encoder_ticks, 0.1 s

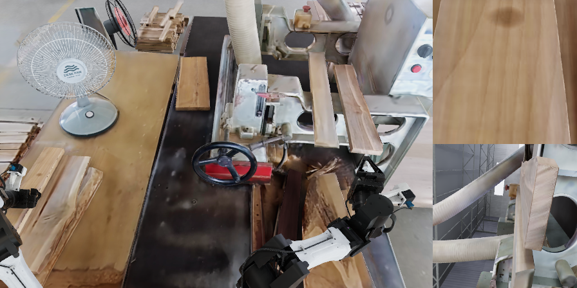R joints -57 119 94 32 -49 90, 421 -599 334, 99 -14 8, 7 -10 -99, 81. L joints 44 126 91 -20 24 35, 435 506 69, 65 8 -75, 4 -100 -7, 80. Camera -157 -225 1019, 68 5 -73, 7 -100 0
1397,3404,3113,2417,1492,3069,81,2551,3478,3083,1815,2320,2450,80

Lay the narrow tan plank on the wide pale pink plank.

1395,3414,3125,2343,1496,3077,81,2555,3513,3077,1804,2346,2451,59
